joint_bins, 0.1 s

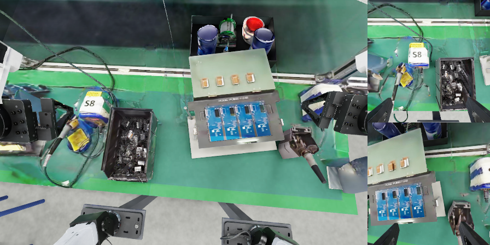R joints -21 86 92 -72 -22 -15, 334 -289 262, 48 22 -85, 3 -97 -23, 79. L joints 14 77 98 -84 6 12, 273 278 313, 47 0 -88, 0 -100 0, 95. Camera 186 -17 626, 25 6 -97, 8 -100 -4

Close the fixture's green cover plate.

126 136 128 133 118 127 200 128 128 128 128 128 128 255
